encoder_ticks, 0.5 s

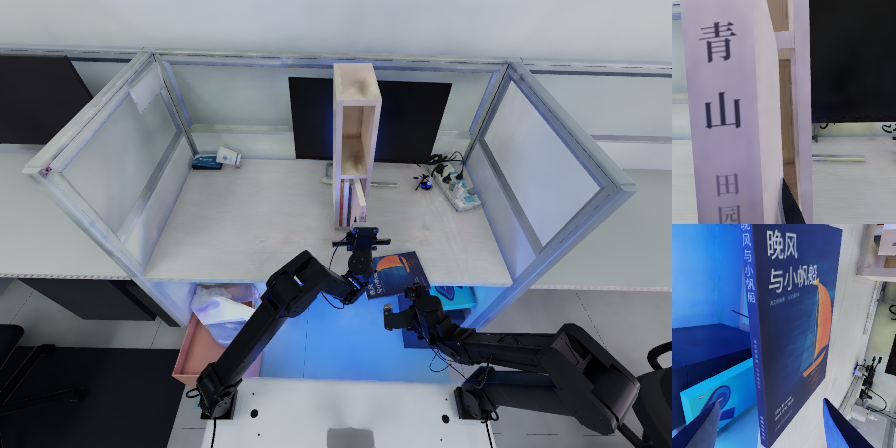R joints 37 73 9 26 20 -76, 266 -185 49, 79 16 -59, 58 12 80, 62. L joints -50 141 80 81 -51 16, 469 -40 162, 98 5 17, 5 -100 1, 21. Camera -124 45 863, 64 -2 -77, 0 -100 2
2473,2876,2150,2341,2274,1180,62,1474,3650,2961,2974,1469,2230,21

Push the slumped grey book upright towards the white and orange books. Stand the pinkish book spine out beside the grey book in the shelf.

2473,2876,2150,2341,2274,1180,62,1488,3674,2995,2982,1492,2235,0
